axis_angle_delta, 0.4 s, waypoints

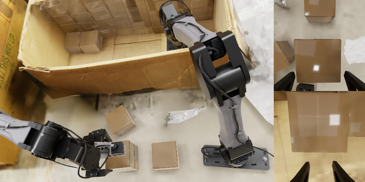R 406 -137 65, 31 -1 -95, 0 -100 1, 43. L -35 86 137, 4 -33 -94, -99 -14 1, 92. Camera -115 -204 853, 38 27 -88, 10 -96 -25

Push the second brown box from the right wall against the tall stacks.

right position: 2.0 0.4 -1.7; rotation: 0.18 -0.97 0.16 2.9; gripper: 4.2
left position: 0.1 0.3 -2.2; rotation: 0.95 -0.21 0.22 0.7; gripper: 9.2
